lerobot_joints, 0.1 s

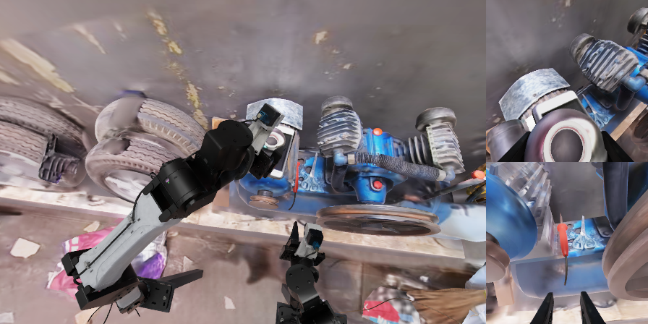R joints 33 37 18 -7 29 22, 263 -205 914, 92 1 -38, -4 -99 -14, 28. L joints -43 116 134 -49 -7 -2, 421 -95 1120, 70 -50 -51, -60 -80 -4, 67. Camera 178 -101 1580, 37 12 -92, 15 -99 -7
{"right_j1.pos": 32.8, "right_j2.pos": 36.9, "right_j3.pos": 18.1, "right_j4.pos": -7.2, "right_j5.pos": 29.3, "right_j6.pos": 21.6, "right_grip.pos": 30, "left_j1.pos": -43.3, "left_j2.pos": 116.1, "left_j3.pos": 134.0, "left_j4.pos": -48.5, "left_j5.pos": -6.5, "left_j6.pos": -1.6, "left_grip.pos": 70}

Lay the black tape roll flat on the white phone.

{"right_j1.pos": 32.8, "right_j2.pos": 36.9, "right_j3.pos": 18.1, "right_j4.pos": -7.2, "right_j5.pos": 29.3, "right_j6.pos": 21.6, "right_grip.pos": 29, "left_j1.pos": -43.9, "left_j2.pos": 117.9, "left_j3.pos": 137.0, "left_j4.pos": -49.6, "left_j5.pos": -7.4, "left_j6.pos": -2.2, "left_grip.pos": 47}
